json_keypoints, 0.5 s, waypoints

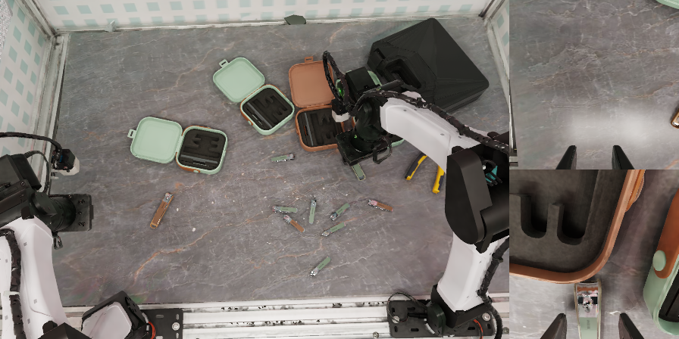R 345 -174 22, 1 1 -100, 37 -93 -1, 40. L 216 396 102, 33 1 -94, 0 -100 -1, 29. Camera -20 47 880, 37 1 -93, -3 -100 -2
{"right": {"points": [344.7, -175.0, 142.1, 334.3, -145.9, 22.3, 356.6, -202.1, 22.0]}, "left": {"points": [176.8, 394.6, 215.0, 216.3, 371.9, 101.4, 216.2, 420.5, 102.0]}}

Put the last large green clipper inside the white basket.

{"right": {"points": [339.9, -176.4, 135.5, 327.7, -147.5, 15.9, 349.7, -202.5, 15.0]}, "left": {"points": [176.6, 394.7, 215.1, 216.0, 372.1, 101.4, 215.9, 420.4, 102.1]}}
